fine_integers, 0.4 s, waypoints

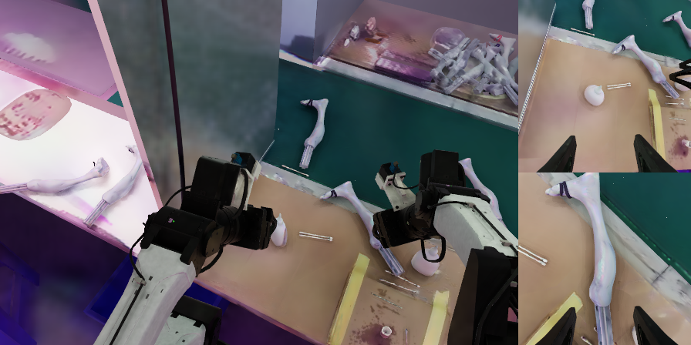R 365 -37 76, 30 32 -90, 70 -71 -2, 56. L 209 176 163, 67 -15 -73, 8 -96 27, 57. Camera -161 -20 809, 56 29 -77, 46 -89 0
36541,-3709,7631,-26743,-10949,-6008,5600,20928,17637,16260,27122,2544,10308,5661

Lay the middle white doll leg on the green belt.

37462,-3207,8547,-26702,-10638,-6862,5692,10547,20906,19005,28105,5715,13826,5726
